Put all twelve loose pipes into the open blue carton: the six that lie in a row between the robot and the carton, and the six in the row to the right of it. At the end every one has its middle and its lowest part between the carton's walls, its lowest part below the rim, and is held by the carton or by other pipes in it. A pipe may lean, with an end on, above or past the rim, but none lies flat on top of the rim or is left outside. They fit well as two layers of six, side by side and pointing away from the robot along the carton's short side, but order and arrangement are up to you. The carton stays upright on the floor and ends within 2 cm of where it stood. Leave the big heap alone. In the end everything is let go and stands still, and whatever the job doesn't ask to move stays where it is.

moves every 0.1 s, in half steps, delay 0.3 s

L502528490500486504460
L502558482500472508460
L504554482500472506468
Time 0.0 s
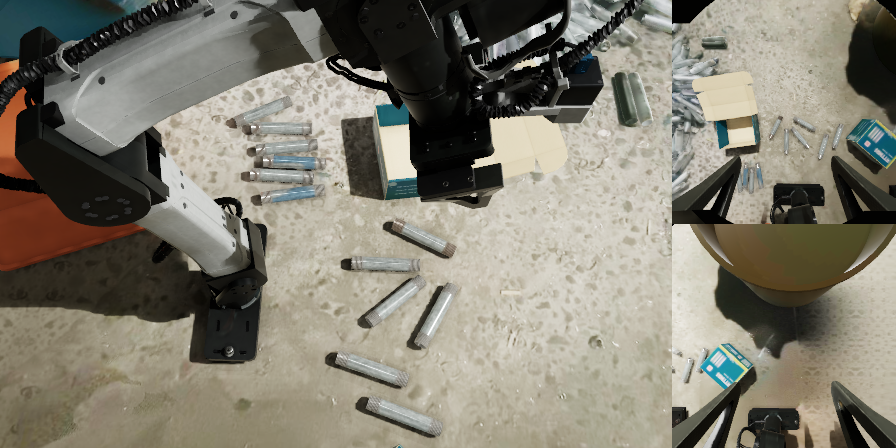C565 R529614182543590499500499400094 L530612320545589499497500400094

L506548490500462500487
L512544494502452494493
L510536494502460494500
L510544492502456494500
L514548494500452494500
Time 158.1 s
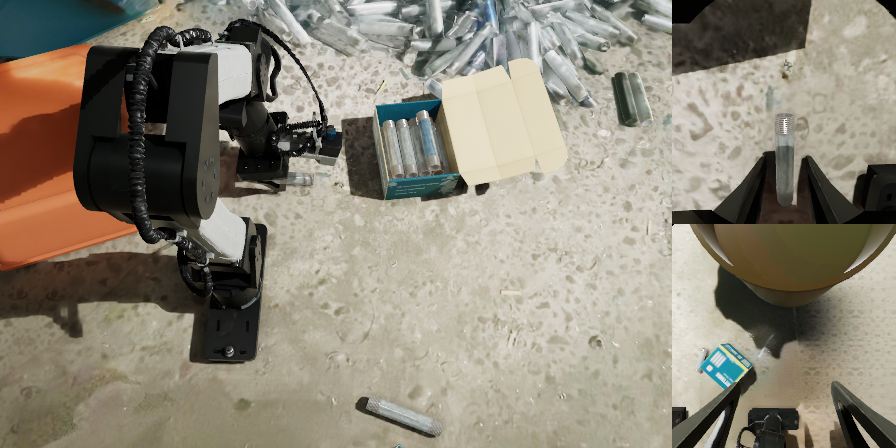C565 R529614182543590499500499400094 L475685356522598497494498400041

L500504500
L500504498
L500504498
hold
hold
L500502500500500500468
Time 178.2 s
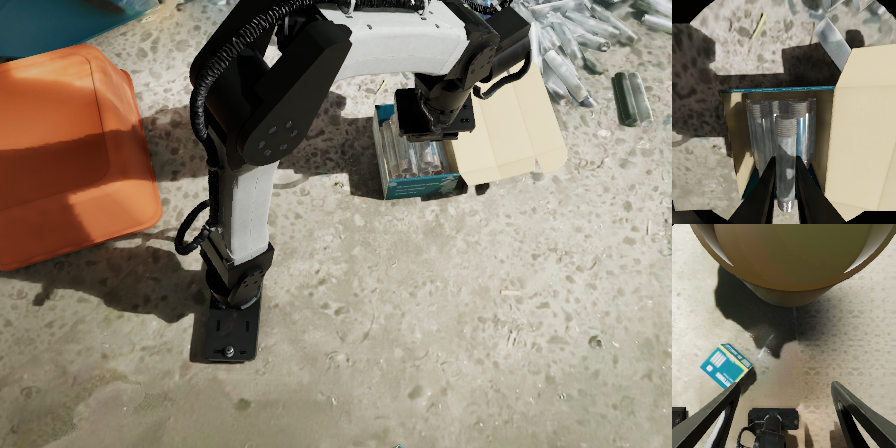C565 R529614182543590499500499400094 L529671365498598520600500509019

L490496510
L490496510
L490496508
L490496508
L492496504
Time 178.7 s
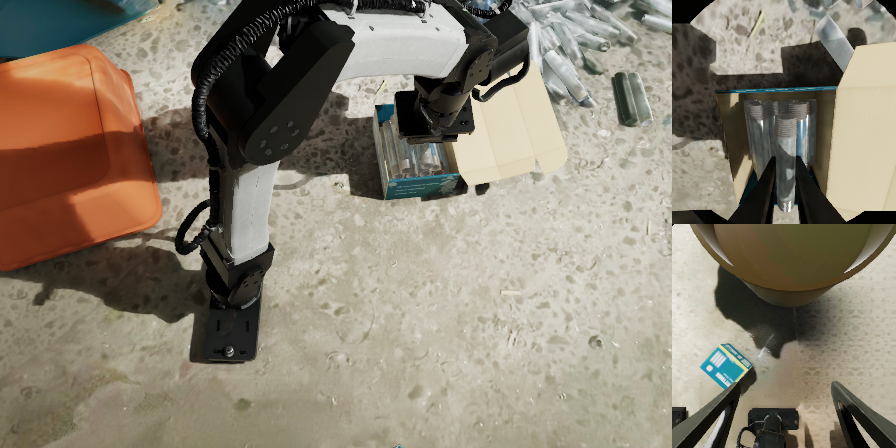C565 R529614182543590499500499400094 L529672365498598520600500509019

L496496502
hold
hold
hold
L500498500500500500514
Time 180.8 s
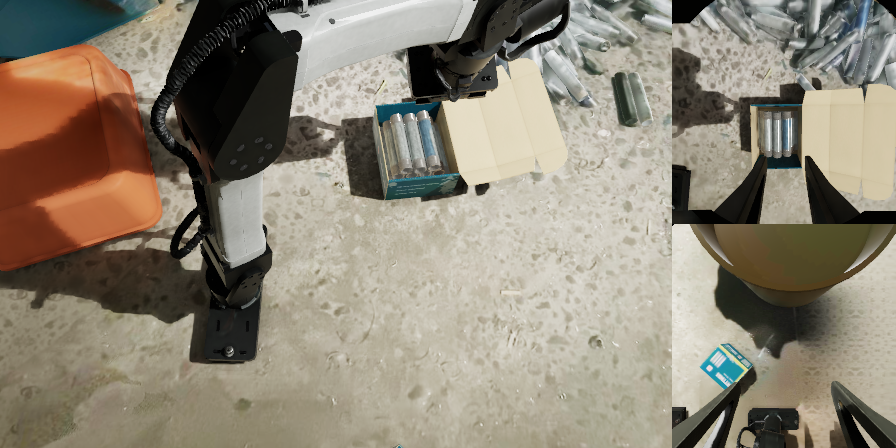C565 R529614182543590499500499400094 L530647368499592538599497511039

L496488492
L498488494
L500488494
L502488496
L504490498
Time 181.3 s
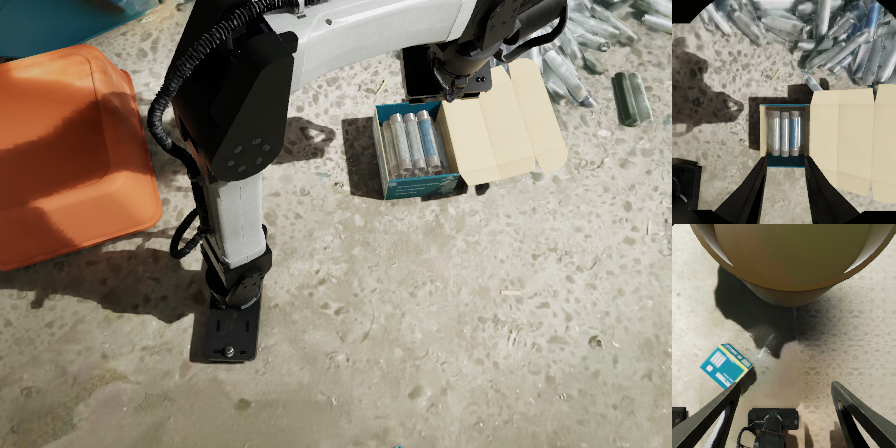C565 R529614182543590499500499400094 L527647367495592538599501512039

L502492500
L502496500
hold
hold
hold
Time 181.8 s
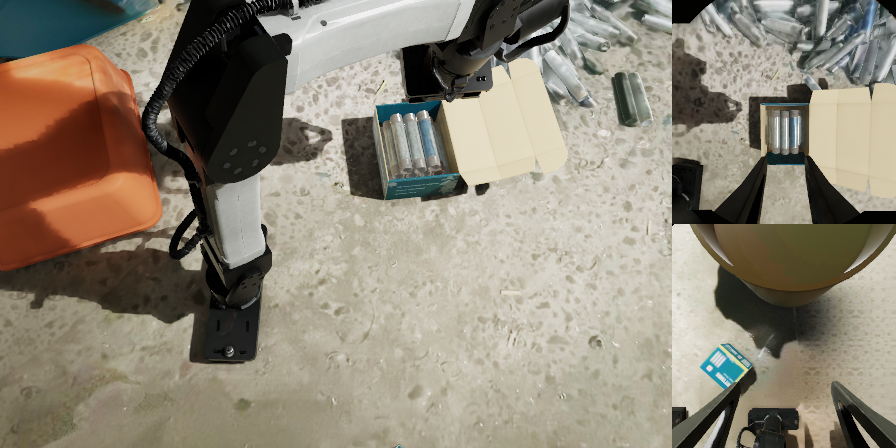C565 R529614182543590499500499400094 L527645367495592539599500511039

hold
hold
hold
hold
hold
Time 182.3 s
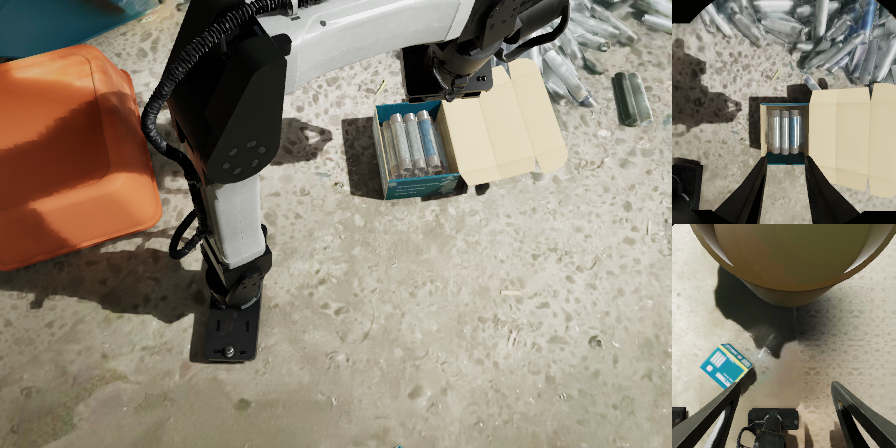C565 R529614182543590499500499400094 L527645367496592539599500511039

hold
hold
hold
hold
hold
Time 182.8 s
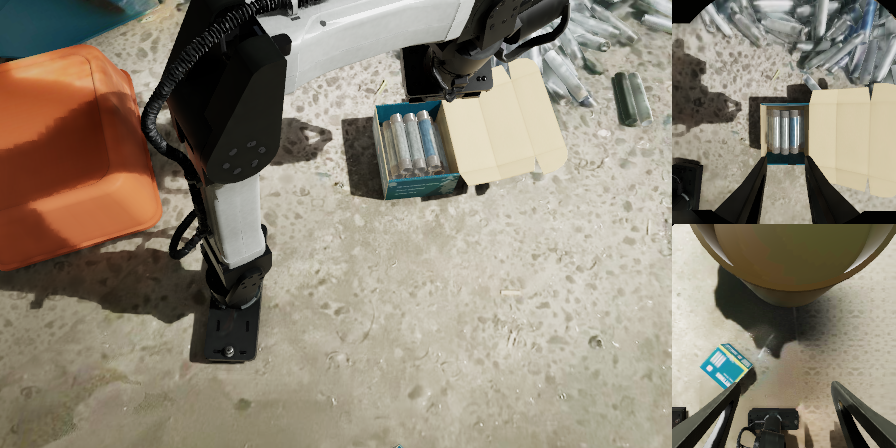C565 R529614182543590499500499400094 L527645367496592539599500511039

done
